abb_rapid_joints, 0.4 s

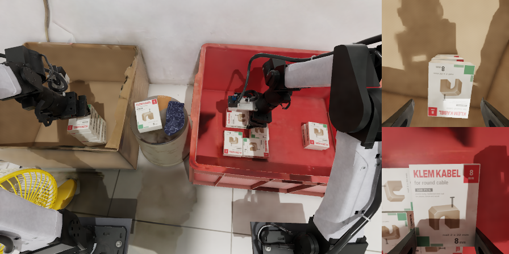R joints 4 133 77 -32 -14 -81, 395 -194 76, 3 25 -97, 100 -8 1, 65. L joints 19 104 59 -32 3 8, 342 373 178, 25 4 -97, 19 -98 1, 83. Camera 46 6 730, 43 1 -90, 3 -100 0
T_ROB_R: MoveAbsJ [3.8,132.6,77.3,-32.4,-13.6,-81.2], vmax, fine, tool0;
T_ROB_R: g_MoveTo 65.2;
T_ROB_L: MoveAbsJ [19.4,104.0,59.4,-31.6,2.8,7.9], vmax, fine, tool0;
T_ROB_L: g_MoveTo 83.3;

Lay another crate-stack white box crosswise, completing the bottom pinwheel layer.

T_ROB_R: MoveAbsJ [3.7,134.0,77.5,-30.3,-15.1,-82.0], vmax, fine, tool0;
T_ROB_R: g_MoveTo 53.6;
T_ROB_L: g_MoveTo 83.8;
